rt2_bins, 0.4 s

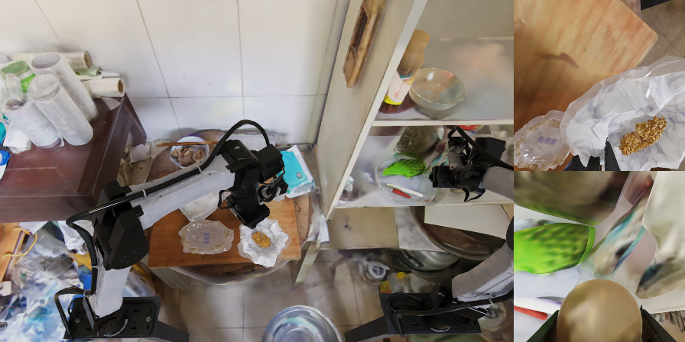R 383 -542 53, 54 -14 -83, -8 -99 11, 64. L 205 51 125, -18 -11 -98, -80 -57 21, 3. Camera -103 29 842, 55 1 -84, -1 -100 -2

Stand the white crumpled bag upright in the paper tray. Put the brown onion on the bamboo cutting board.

0 120 136 128 130 128 131 105 131 132 128 128 128 131 255
